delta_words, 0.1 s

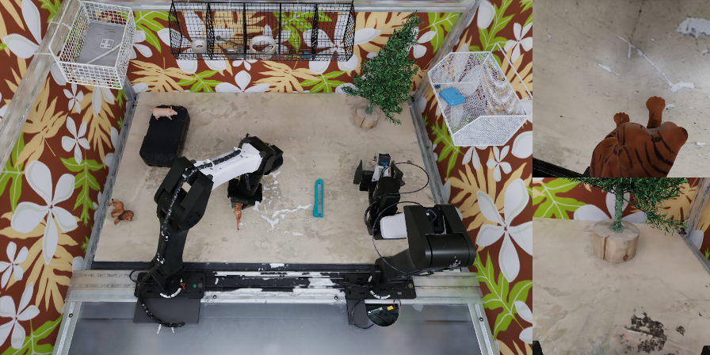R 351 868 525, 18 22 96, 98 -10 -16, 91. L -89 912 403, -32 93 -18, 95 31 -4, 25. Camera 980, 0 88 48, 100 0 0

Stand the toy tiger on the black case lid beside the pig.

R right 0 tipaway 0 L left 2 up 1 away 3 cw 1 close 11
